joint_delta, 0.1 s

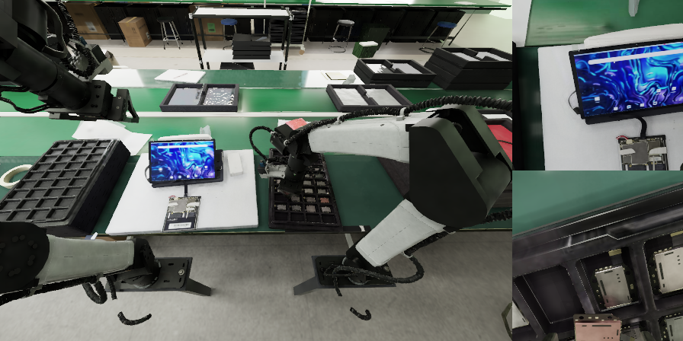R joints 33 95 60 -52 0 -37, 241 -125 43, 3 2 -100, 94 -35 2, 46. L joints 12 76 99 -84 6 12, 273 320 311, 49 0 -87, -3 -100 -2, 94. Camera -77 -1 558, 62 -2 -79, -2 -100 1

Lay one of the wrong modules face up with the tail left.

R501516501501503506499
